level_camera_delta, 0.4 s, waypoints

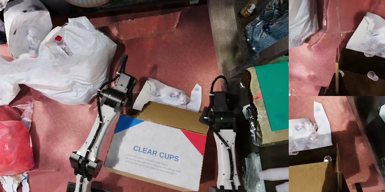R 202 1068 -26, 3 100 0, 92 -3 -39, 3. L -185 1067 58, -10 99 6, 99 11 -4, 3. Camera 1302, -8 99 7, 100 8 0

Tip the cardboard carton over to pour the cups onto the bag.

R500501487494501500497 L501498480491504501497
